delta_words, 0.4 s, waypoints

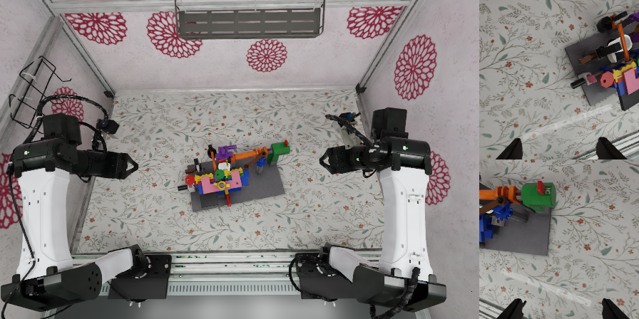R 252 630 308, -30 86 40, 94 20 28, 57. L -333 635 292, 29 89 35, 95 -22 -22, 59. Camera 905, -1 90 44, 100 2 0

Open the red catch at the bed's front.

R right 5 down 7 near 10 tipnear 5 cw 1 open 1 L down 1 tipaway 0 open 1
